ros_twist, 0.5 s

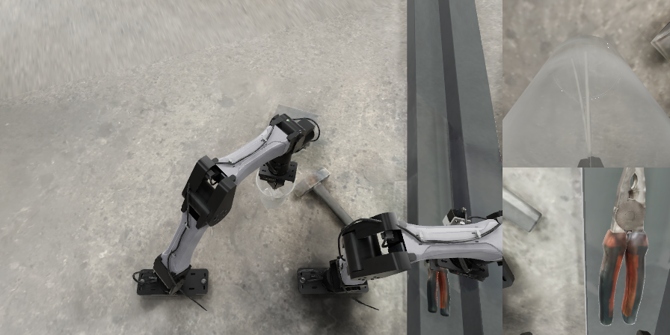R 10 -456 193, -2 -5 -100, -26 -96 5, 64. L 262 -69 113, -15 3 -99, -23 -97 0, 2. Camera -123 17 952, 47 -1 -88, -1 -100 1

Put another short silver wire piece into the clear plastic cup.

right_twist: {linear: {x: 0.000, y: 0.000, z: 0.000}, angular: {x: 0.00, y: 0.00, z: 0.00}}
right_gripper: {position: 0.064}
left_twist: {linear: {x: 0.000, y: 0.000, z: 0.003}, angular: {x: -0.01, y: -0.02, z: 0.00}}
left_gripper: {position: 0.017}
